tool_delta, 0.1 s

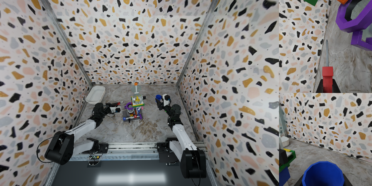R 170 628 461, -49 0 87, 87 0 49, 49. L -203 722 463, 58 29 76, 21 85 -48, 12. Camera 898, 1 77 64, 100 -1 0

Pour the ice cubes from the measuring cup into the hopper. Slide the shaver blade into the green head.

R494472483496496502459 L516489494511504519488
